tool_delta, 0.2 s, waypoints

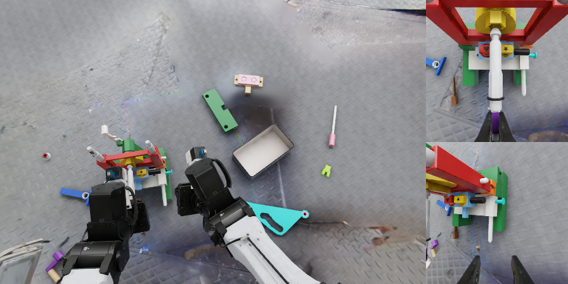R -70 721 146, -49 80 35, 87 45 20, 36. L -195 706 108, -8 87 48, 99 0 17, 9. Camera 875, 0 93 36, 100 0 0

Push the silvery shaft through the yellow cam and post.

R500500500 L506500500500501500491
